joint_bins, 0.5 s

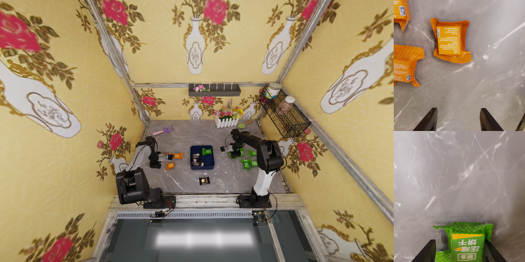R joints 11 111 74 -54 -6 -79, 332 -224 24, -3 9 -100, 100 1 -3, 49. L joints 10 81 57 -67 5 93, 222 332 94, 1 -8 -100, -99 -13 0, 49. Camera -130 55 882, 64 1 -77, 0 -100 -1

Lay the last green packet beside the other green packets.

161 122 180 84 145 156 134 128 128 128 128 128 128 134
